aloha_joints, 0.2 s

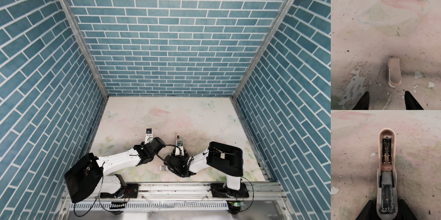R joints 70 111 40 12 56 53, 245 -34 13, 88 -1 -48, 0 -100 1, 36. L joints -51 74 33 -19 -35 -43, 252 147 81, 71 4 -70, 4 -100 -2, 49. Camera -133 65 884, 63 -1 -77, -1 -100 1
[-0.886, 1.292, 0.584, -0.324, -0.616, -0.753, 0.52, 1.226, 1.938, 0.701, 0.203, 0.981, 0.931, 0.39]

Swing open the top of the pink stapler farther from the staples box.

[-0.883, 1.292, 0.584, -0.329, -0.612, -0.754, 0.53, 1.226, 1.924, 0.702, 0.187, 0.986, 0.926, 0.44]
